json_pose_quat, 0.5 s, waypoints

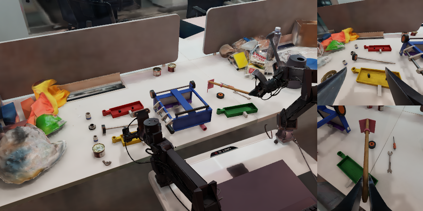R 255 -301 100, 60 38 -70, 51 -86 -3, 12. L 239 338 120, 96 13 -24, 12 -99 -6, 88. Camera -663 619 930, 73 -32 -60, -40 -92 0
{"right": {"position": [0.255, -0.301, 0.100], "rotation": [0.116, -0.891, -0.236, -0.370], "gripper": 0.012}, "left": {"position": [0.239, 0.338, 0.120], "rotation": [0.063, -0.786, -0.028, -0.615], "gripper": 0.088}}

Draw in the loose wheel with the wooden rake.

{"right": {"position": [0.315, -0.272, 0.114], "rotation": [0.109, -0.892, -0.231, -0.372], "gripper": 0.000}}
